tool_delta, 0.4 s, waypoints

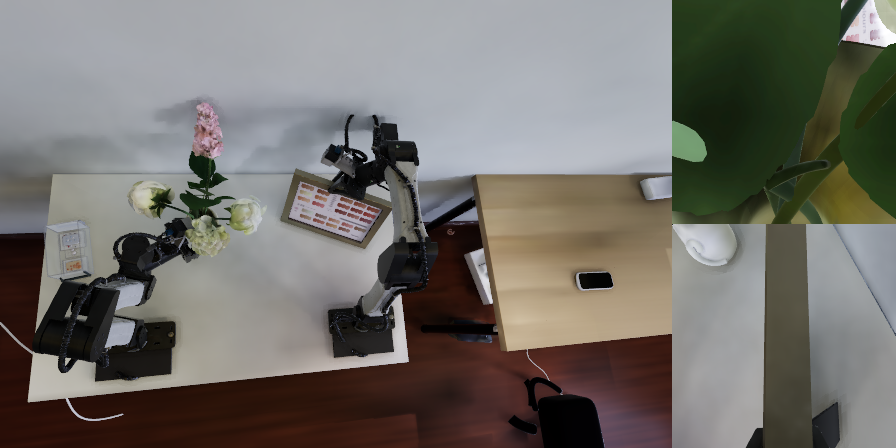R 179 949 356, -64 77 -6, 27 29 92, 20. L -144 1040 252, 80 15 58, 59 -4 -81, 55. Camera 1158, 19 95 25, 98 -19 0

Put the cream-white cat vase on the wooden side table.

R511500485498499497480 L522500499499502503496
